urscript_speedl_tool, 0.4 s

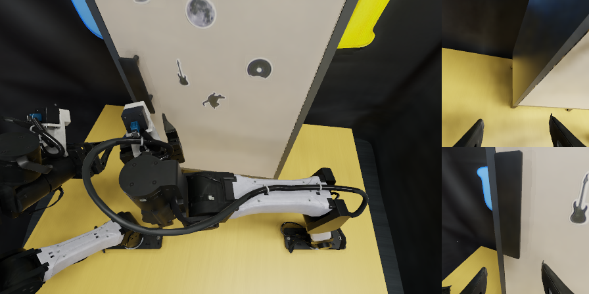R -147 349 287, -26 0 97, 97 -2 26, 54. L -293 430 289, 26 48 84, 95 -26 -15, 65. Camera 834, -1 84 55, 100 2 0

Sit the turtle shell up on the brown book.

speedl(in_tool([0.004, 0.002, 0.001, -0.02, 0.01, 0.00]), a=5) # right
rq_move(106) # right
speedl(in_tool([0.000, 0.000, 0.000, 0.00, 0.00, 0.00]), a=5) # left
rq_move(71) # left
